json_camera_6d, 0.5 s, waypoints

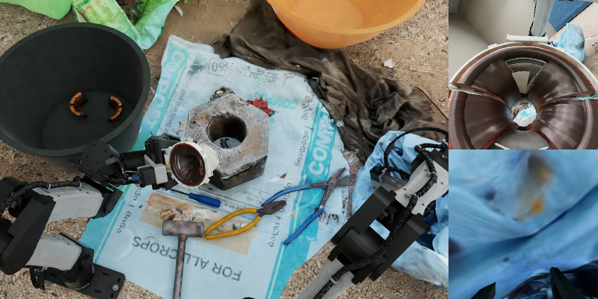R 424 156 1073, 7 49 87, 78 -57 26, 50. L -64 17 933, 99 -11 -9, 13 97 22, 60. Camera 1051, 0 -49 -87
{"right": {"position": [0.424, 0.156, 1.073], "rotation": [-0.625, -0.659, 0.418, 0.778, -0.573, 0.258], "gripper": 0.050}, "left": {"position": [-0.064, 0.017, 0.933], "rotation": [-0.060, 0.230, -0.971, 0.130, 0.967, 0.220], "gripper": 0.060}}

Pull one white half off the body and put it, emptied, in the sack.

{"right": {"position": [0.263, 0.049, 0.953], "rotation": [-0.287, -0.948, 0.140, 0.958, -0.282, 0.054], "gripper": 0.050}, "left": {"position": [-0.064, 0.018, 0.933], "rotation": [-0.059, 0.230, -0.972, 0.132, 0.966, 0.220], "gripper": 0.019}}
